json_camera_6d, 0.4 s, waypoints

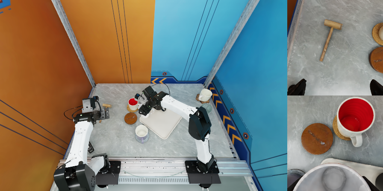R -4 100 884, -44 37 82, 51 -64 57, 81. L -290 121 797, -6 5 100, 99 -10 7, 92. Camera 883, 0 -64 -77
{"right": {"position": [-0.004, 0.100, 0.884], "rotation": [-0.738, -0.668, -0.093, 0.512, -0.644, 0.568], "gripper": 0.081}, "left": {"position": [-0.290, 0.121, 0.797], "rotation": [-0.106, -0.993, 0.042, 0.992, -0.103, 0.068], "gripper": 0.092}}

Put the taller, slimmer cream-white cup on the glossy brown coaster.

{"right": {"position": [-0.020, 0.086, 0.876], "rotation": [-0.702, -0.672, -0.234, 0.464, -0.682, 0.566], "gripper": 0.040}, "left": {"position": [-0.320, 0.113, 0.799], "rotation": [-0.194, -0.981, 0.004, 0.970, -0.191, 0.153], "gripper": 0.092}}
